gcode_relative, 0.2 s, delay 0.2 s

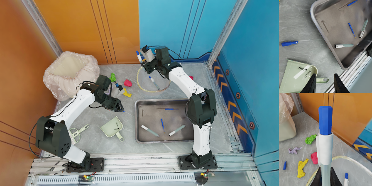R 526 -28 247, 60 63 -50, 72 -69 0, 14. L 269 112 156, -1 -53 -85, -48 -74 47, 30. Camera -120 -8 912, 55 1 -84, -2 -100 -2

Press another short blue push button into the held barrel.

T1 G91 G1 X-5.8 Y-13.2 Z-13.2 A-3.9 B5.3 C-5.1 S0.0
T2 G91 G1 X-10.4 Y11.2 Z-14.2 A-0.2 B-4.6 C-5.7 S30.3
